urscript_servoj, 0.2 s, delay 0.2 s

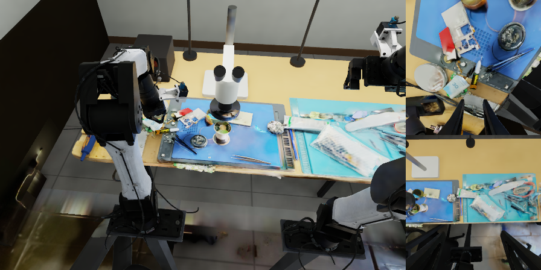R joints -13 76 98 -84 -5 -12, 270 -288 305, 47 -1 -88, -1 -100 1, 95. L joints 8 98 72 -60 9 75, 320 258 82, 9 -14 -99, -92 -38 -3, 33. Camera -236 63 722, 61 5 -79, 9 -100 0
servoj([-0.2330, 1.3291, 1.7130, -1.4729, -0.0948, -0.2103]) # right
rq_move(0) # right
servoj([0.1353, 1.7090, 1.2540, -1.0457, 0.1492, 1.3030]) # left
rq_move(167) # left

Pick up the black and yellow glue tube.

servoj([0.1229, 1.7752, 1.2475, -1.0179, 0.1372, 1.4229]) # left
rq_move(169) # left
